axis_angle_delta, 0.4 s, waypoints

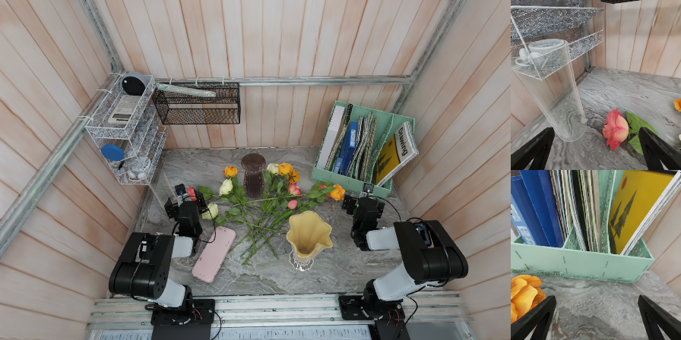R 371 -366 95, 85 -41 -32, -39 -91 13, 92. L 373 347 128, 89 41 -21, 40 -91 -6, 92. Camera -130 68 895, 63 -1 -77, -2 -100 -1

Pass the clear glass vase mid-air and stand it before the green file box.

left position: -1.8 2.2 2.3; rotation: 0.14 -0.45 0.88 19.3
